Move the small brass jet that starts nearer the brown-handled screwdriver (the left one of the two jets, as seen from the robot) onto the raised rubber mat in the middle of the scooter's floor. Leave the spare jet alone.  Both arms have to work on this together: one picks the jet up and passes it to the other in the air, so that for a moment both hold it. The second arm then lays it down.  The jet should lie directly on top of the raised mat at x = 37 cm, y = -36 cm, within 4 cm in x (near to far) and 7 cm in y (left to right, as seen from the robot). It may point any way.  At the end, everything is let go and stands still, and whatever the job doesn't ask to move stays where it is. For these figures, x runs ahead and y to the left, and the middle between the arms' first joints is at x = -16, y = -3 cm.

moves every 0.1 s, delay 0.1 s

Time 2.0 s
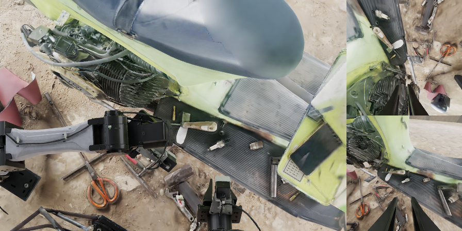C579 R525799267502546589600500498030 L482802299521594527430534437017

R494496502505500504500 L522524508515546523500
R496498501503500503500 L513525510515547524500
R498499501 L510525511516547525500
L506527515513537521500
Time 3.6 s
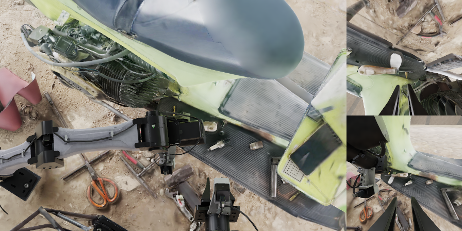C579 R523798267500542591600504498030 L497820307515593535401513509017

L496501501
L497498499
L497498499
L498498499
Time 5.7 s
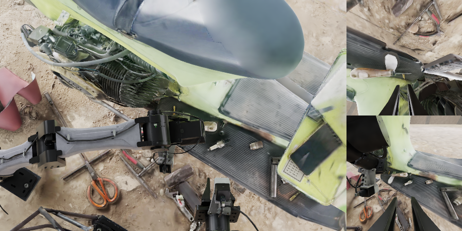C579 R523798267500542591600504498030 L496822308512593535401510508017

L504506509
L504508509498499501500
L505510508
L505513507
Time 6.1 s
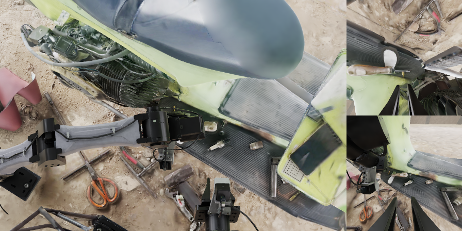C579 R523798267500542591600504498030 L496821311513593536401511507017

L503520506497499504500
L503522505497499504500
L503522505497499504500
L502522504497499504500
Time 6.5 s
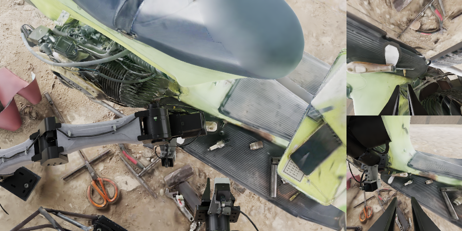C579 R523798267500542591600504498030 L496821312512592536401511506017

L502523504497499503500
L502522504497499503500
L503524504497499503500
L503527504497500503500
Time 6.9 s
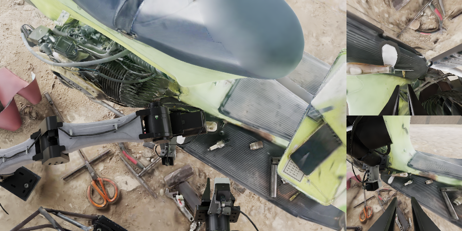C579 R523798267500542591600504498030 L496822313511593536401510506017

L503528503497500503500
L504529502497500503500
L505526502497500502500
L505526501497500501500
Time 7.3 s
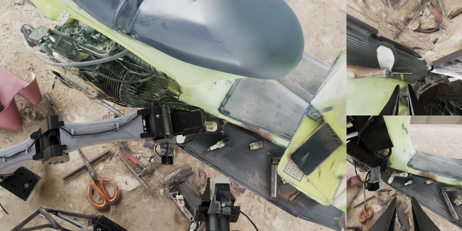C579 R523798267500542591600504498030 L496824314510593536401509505017

L504527501497500502500
L504525501497500501500
L506520501
L505519501
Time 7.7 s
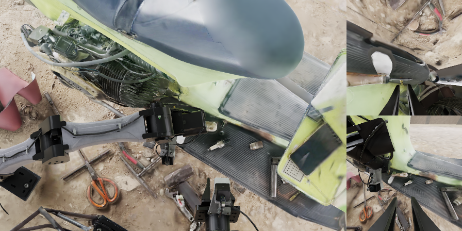C579 R523798267500542591600504498030 L496827314509593536400508505017

L505514501
L506511501
L505511501
L504511501
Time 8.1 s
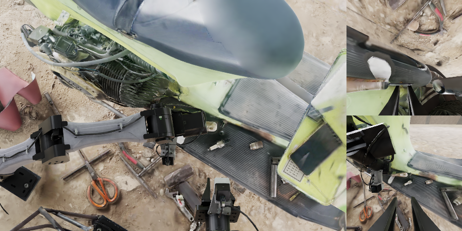C579 R523798267500542591600504498030 L496829314509593536400508505017

L504511501
L502510501
L501510499
L500508499
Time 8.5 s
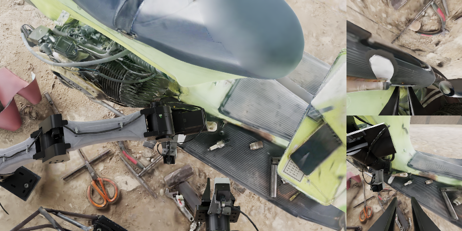C579 R523798267500542591600504498030 L497830315510593534401509505017

L500500500500500500500
hold
L500499500
L500498499
L500498499
L499497499
L499496499
L499495499
L499494499
L499494499
L499494499500500500483
L499494499500500500483
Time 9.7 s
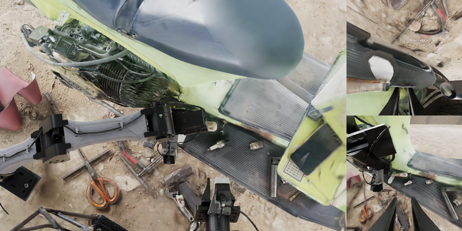C579 R523798267500542591600504498030 L497830315510593534401509505012

L499494499500500500494
L498494499500500500494
L498496499500500501494
L497498499
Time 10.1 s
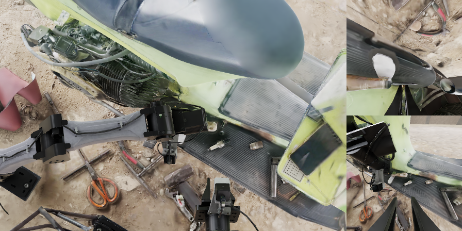C579 R523798267500542591600504498030 L497829315511593534401510505006

L498498499
L498501499
L499502499
hold
